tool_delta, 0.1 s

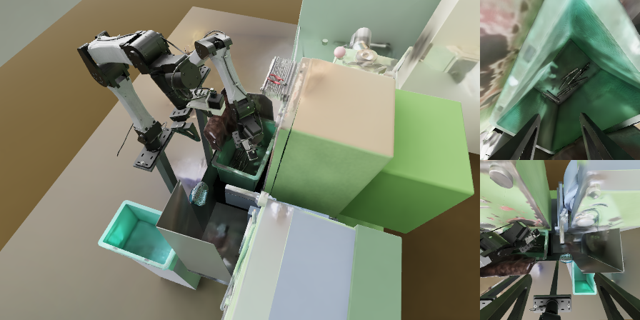R -110 595 493, 44 88 -16, -32 -1 -95, 92. L 28 968 683, 12 99 4, -95 12 -29, 59. Camera 1200, -1 85 53, 100 1 0

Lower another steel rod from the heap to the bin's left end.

done
